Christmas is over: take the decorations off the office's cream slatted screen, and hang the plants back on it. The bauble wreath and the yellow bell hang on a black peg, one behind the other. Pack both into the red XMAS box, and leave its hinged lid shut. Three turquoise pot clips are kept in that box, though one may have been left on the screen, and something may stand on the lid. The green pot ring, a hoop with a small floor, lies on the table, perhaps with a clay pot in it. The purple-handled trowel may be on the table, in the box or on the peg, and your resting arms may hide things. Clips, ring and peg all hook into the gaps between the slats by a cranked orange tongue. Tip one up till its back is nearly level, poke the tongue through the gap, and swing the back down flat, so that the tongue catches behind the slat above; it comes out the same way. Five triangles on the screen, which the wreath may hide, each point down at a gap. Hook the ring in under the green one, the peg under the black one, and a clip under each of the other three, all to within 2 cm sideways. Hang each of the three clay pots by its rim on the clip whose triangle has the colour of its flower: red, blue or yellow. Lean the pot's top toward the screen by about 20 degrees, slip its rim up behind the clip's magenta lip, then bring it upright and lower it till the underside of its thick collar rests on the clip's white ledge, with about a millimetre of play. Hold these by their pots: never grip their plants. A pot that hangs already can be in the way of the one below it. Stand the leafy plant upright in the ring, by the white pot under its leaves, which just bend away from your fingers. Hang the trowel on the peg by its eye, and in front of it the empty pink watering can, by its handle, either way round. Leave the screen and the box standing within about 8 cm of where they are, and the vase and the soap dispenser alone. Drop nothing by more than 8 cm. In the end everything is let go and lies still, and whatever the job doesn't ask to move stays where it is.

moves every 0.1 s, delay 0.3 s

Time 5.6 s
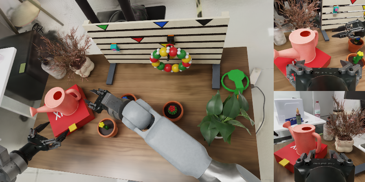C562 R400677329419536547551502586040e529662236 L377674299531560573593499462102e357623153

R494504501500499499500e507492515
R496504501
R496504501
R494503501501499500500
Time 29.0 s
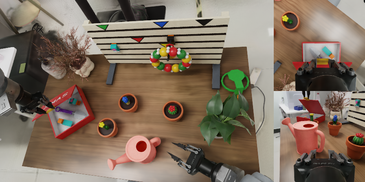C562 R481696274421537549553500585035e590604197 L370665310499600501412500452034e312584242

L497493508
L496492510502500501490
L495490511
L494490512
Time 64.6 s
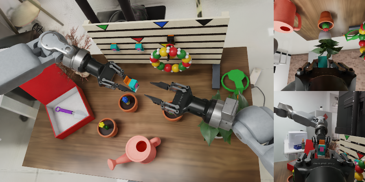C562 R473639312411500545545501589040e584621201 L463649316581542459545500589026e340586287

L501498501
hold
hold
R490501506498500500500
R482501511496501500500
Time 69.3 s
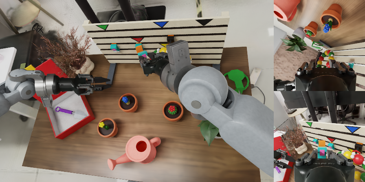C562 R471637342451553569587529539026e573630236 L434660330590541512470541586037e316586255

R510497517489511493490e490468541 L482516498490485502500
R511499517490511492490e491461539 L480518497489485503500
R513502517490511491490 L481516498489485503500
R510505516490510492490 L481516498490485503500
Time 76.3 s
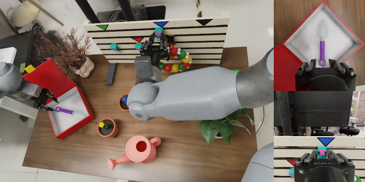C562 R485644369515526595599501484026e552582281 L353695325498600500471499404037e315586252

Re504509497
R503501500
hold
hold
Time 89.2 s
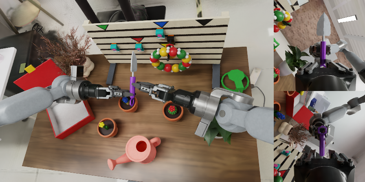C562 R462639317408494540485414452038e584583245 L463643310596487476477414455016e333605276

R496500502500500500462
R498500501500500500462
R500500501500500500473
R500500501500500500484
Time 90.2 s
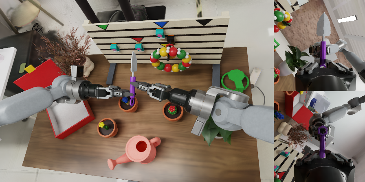C562 R460639318408494539485414452016e583584247 L463642310596487476477414455016e333605276

L483505506501499501500
L470507511501498502500
L474507511501498502500
R513498498494505503490 L495508510505494506500
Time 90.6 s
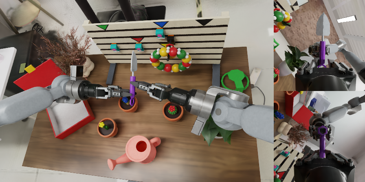C562 R460639319408494539485414452016e583584246 L461642310596487476477414455032e333605276

R527495497488510505490 L509509510510491509500
R533495494486512506490 L513506509511490509506
R532494493487512506490 L515506508511491510506
R533496492486512507490e513502448 L514506508511491510506
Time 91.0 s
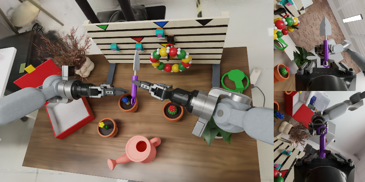C562 R463639319410494544485411458016e585584242 L455646314598495482486415449032e329603272

R534496492486512508490e510504446 L515505510512490510500
R534497492487512508490 L515507509511490510500
R534497492488512508490 L514506508511490510500
R535498492488513508490 L514506509511490510505
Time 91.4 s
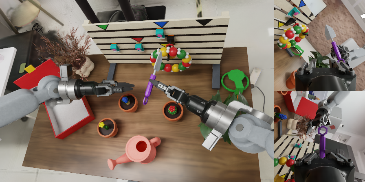C562 R477638317420498560487403480016e591583224 L461650320599513498508425435038e326599269

R535499491488513508490 L514505508510491509505
R520498494493507505490 L509501503506495505500
R521498494493507505490 L509502503506495505500
R529499493490510507490 L509507510509491508500
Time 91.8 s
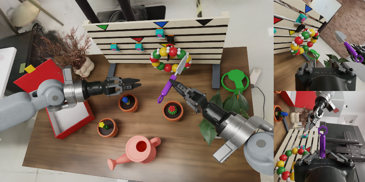C562 R492638315432503574497400501016e593584204 L466654326595528517531439427041e324597267

R523498494494507505490 L509502502506494505500
R522496494494507505490 L508502500506494505505
R530499493491510507490 L507507508508491508505
R523497494494508505490e491495474 L509504501505495505500
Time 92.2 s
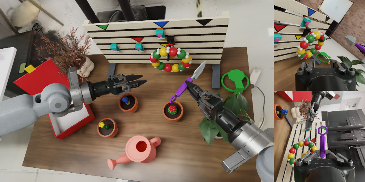C562 R502639312441508580505401513016e591584188 L469656329589534530544450425043e325597269

R523498493494508505490e491492477 L508504501506494506500
R529500491491510507490 L505507508509489509500
R521501493494506505490 L508503499505494504500
R517498494496505504490 L507504498505494504500e510512508
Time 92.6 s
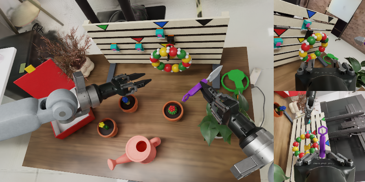C562 R512639310450512586515404523016e587584176 L471658333582538543556462426048e328599271

R524501492493508505490 L503508507508489508500
R526500491493509506490 L509505502509489508506
R521499492495507505490e489491483 L506504503509488508506
R512500495497504503490e495492492 L504506499504493505505
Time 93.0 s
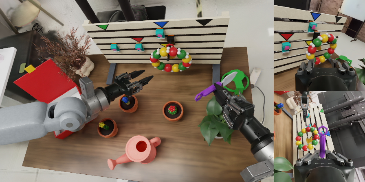C562 R522639308458518589525408531016e583582167 L473659336571541558569477432048e332602276

R510501495497503502490 L504505498504493504500
R511500495497503503490 L499505504507490506500
R510499496498503502490 L504506498504493505500
R508500497498502501490 L500505502504492505500
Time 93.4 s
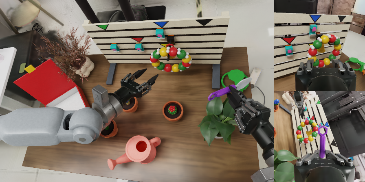C562 R530640305464522591534412534016e579580160 L475660338557540572580491441053e342608284

R507500497498502501490 L500504503506490506500
R507500497499502501490 L502506501505492506500
R505500497499502502490 L501506502505491506500e530524503
R505500498499502502490 L498504504507487507500e535530501
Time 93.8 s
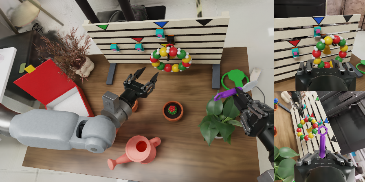C562 R534640304467524591537415536016e577579157 L475660340544537582588502452054e352614289

R504500498 L501504501504491505500
R503500499499501500490 L501503502504492505500
R503500499 L497501505506489507500e520579446
R502499499 L500505501505488507500e527594424
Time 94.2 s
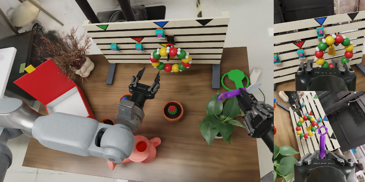C562 R536640303469525592540416537016e576579155 L476661340529533590593513465054e366626289

L492513502502486506500
L496508502501492504500
L497507501499497502500e506511486
L497503501e500504494
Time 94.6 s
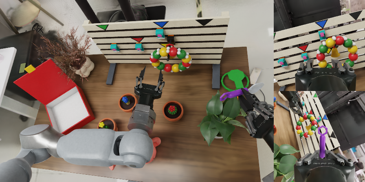C562 R537640303470526592540416537016e575578155 L476659341513526596595525480054e375649273

L500503499
L500503499
L500503499
L500502499
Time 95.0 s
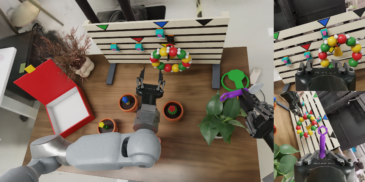C562 R537640303470526592540416537016e575578155 L475660342508525596595527485054e380655266

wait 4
L502503512500501499500
L504504521
L500502526501500499500e499500499
L500500516e500504494
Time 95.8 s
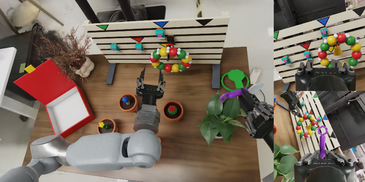C562 R537640303470526592540416537016e575578155 L476661342508526596595527484054e380655266

L500504511
L502503511
L501501513
L500500511
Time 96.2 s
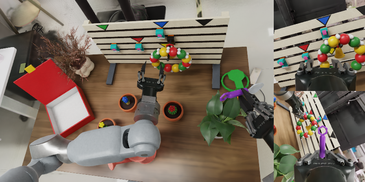C562 R537640303470526592540416537016e575578155 L477663349509526596595526484054e380655266

L501500509e501503496
L501499508e501503495
L500501506
L500501507
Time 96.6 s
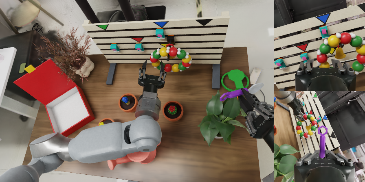C562 R537640303470526592540416537016e575578155 L477664353509525596595526484054e380655267

L500500507
L500498506500500500460
L500498504500500500460
L500498503500500499460
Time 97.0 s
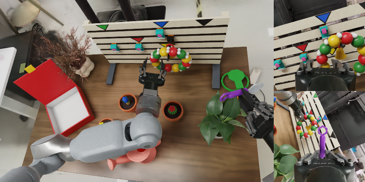C562 R537640303470526592540416537016e575578155 L477665355509526596595526484054e381656266

L501498502500501499468
L500497502501500500468
L500497502501500500468
L500498501
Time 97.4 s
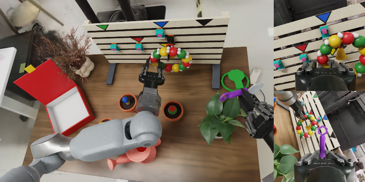C562 R537640303470526592540416537016e575578155 L477665356510526596595526484033e381655266

hold
hold
hold
hold
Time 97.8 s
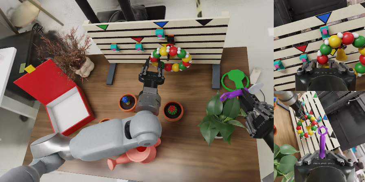C562 R537640303470526592540416537016e575578155 L477665356510526596595526484033e381655267

L500490495
L499481490
L497485483
L496493477
L495501473
L496500473e497511480
L490500476500504502490e483506482
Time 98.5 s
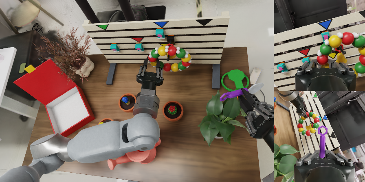C562 R537640303470526592540416537016e575578155 L476659352510525596595526484033e380656265

L485501480500508504490
L477501496501511508490
L475501506501514511490
L470499516501513512490
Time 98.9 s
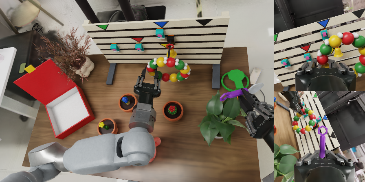C562 R537640303470526592540416537016e575578155 L473659342513525596594528480033e375657260

L471500518500511511490
L479499514500507508490
L479500515499506508490e470460516
L477502518498508509490e467452517
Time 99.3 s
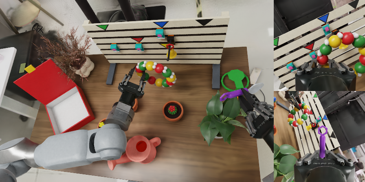C562 R537640303470526592540416537016e575578155 L463661345527528592583542463033e353645263

L472499523500507510490
L473502520498507510490
L471503521497506510490
L468500524498505510490
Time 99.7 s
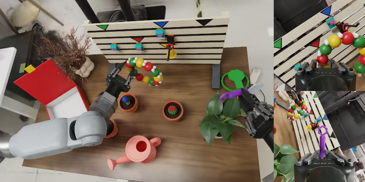C562 R537640303470526592540416537016e575578155 L453661352533534588573551454033e339628268

L469502521497506510490e482460501
L466504521497505511490e483460500
L468502520497504511490
L467505515495505511490
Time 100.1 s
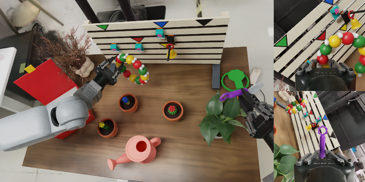C562 R537640303470526592540416537016e575578155 L443662359537542583560557444033e330615267

L464505512494506511490
L469504510495504509490
L471505504494504509490
L467509498491507512490
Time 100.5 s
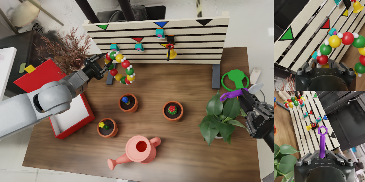C562 R537640303470526592540416537016e575578155 L430664364537554576545561435033e324602266

L473505502494503508490e495481496
L476505498494503507490e496483497
L473512488491507510490
L476507495494503507490
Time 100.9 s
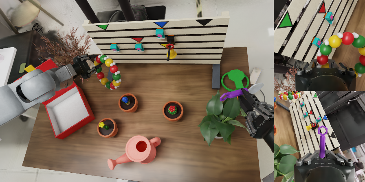C562 R537640303470526592540416537016e575578155 L419667364534566567530559425033e321594262

L479507494494503507490
L475512485490506511490
L479507493494503508490
L479507494494502507490
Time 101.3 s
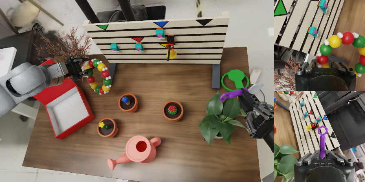C562 R537640303470526592540416537016e575578155 L410670360531576557518554418033e319589261

L473513486490505511490
L480508493494503508490
L481508494495502508490
L474514487491504512490
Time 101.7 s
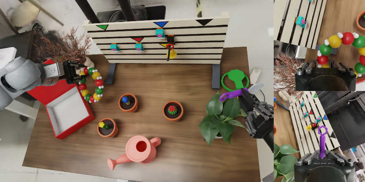C562 R537640303470526592540416537016e575578155 L401675354524586545505545411033e319587261

L480510493494502508490
L481510494495502508490
L473515488492504512490e506491510
L481511492494503509490e506491509
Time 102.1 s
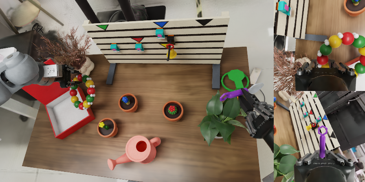C562 R537640303470526592540416537016e575578155 L393679350514593534495535407033e320585263

L480510494494502509490
L473514489492504512490
L480511493495503509490
L480511492494503509490
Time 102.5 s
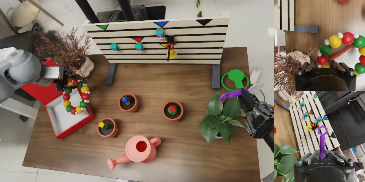C562 R537640303470526592540416537016e575578155 L384683346502597525486525404033e322582266

L475514489492504513490
L473517489491505515490
L475517489491505514490
L486520495496502508490
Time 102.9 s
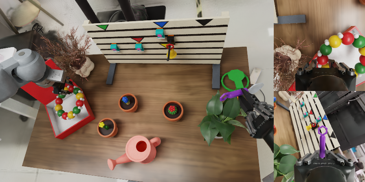C562 R537640303470526592540416537016e575578155 L375688341489598515478512403033e325581271

L495525499
L498526498
L498522498
L498517500
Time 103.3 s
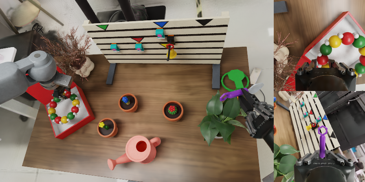C562 R537640303470526592540416537016e575578155 L368696338475596508471500404033e330581277

L499510500
L499509500
L500510500
L499510499
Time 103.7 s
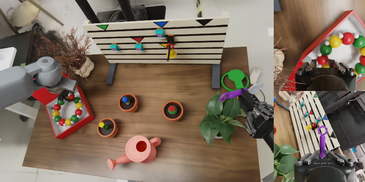C562 R537640303470526592540416537016e575578155 L368703338474596508472500404033e332584279

L500507500
L500507500
L500507500
L499507500
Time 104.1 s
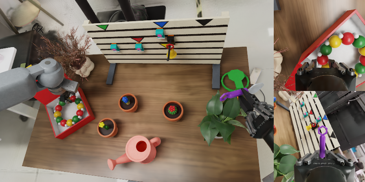C562 R537640303470526592540416537016e575578155 L368706338474596508472500404033e332585279

L500506500
L500504500
L501502500
hold
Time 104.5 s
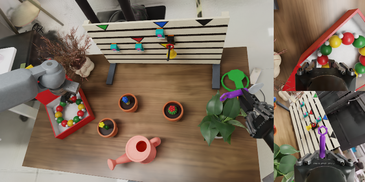C562 R537640303470526592540416537016e575578155 L367708338474596508472500404033e333586280

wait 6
L500501500500500500514
L500501500500500500510
L499500500500500500508
hold
hold
